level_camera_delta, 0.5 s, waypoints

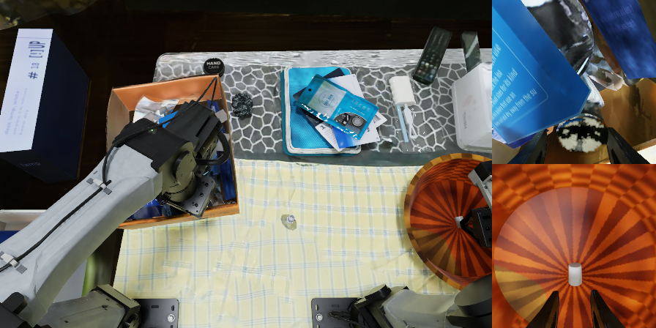R 452 663 121, -3 98 20, 98 0 17, 32. L -112 623 164, -2 100 2, 91 2 -41, 58. Camera 719, 0 94 35, 100 0 0

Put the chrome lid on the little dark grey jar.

R500500500500500500499 L500491496498459498507
